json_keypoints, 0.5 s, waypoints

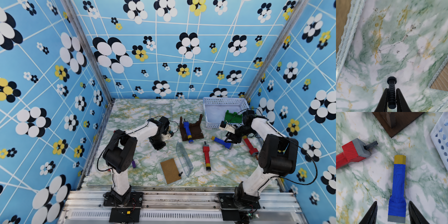R 330 -303 89, 12 41 -91, 90 -44 -8, 46. L 282 138 49, -1 1 -100, -82 -58 1, 9. Camera -124 65 896, 64 1 -77, 1 -100 0
{"right": {"points": [315.6, -351.6, 197.6, 300.2, -288.6, 91.4, 359.1, -317.3, 86.1]}, "left": {"points": [283.9, 137.2, 168.7, 270.4, 129.5, 48.9, 294.1, 146.2, 48.6]}}

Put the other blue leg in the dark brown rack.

{"right": {"points": [331.2, -316.2, 182.2, 316.9, -278.5, 64.6, 372.9, -310.9, 65.2]}, "left": {"points": [282.9, 138.0, 174.6, 274.1, 132.1, 54.7, 290.4, 143.6, 54.6]}}
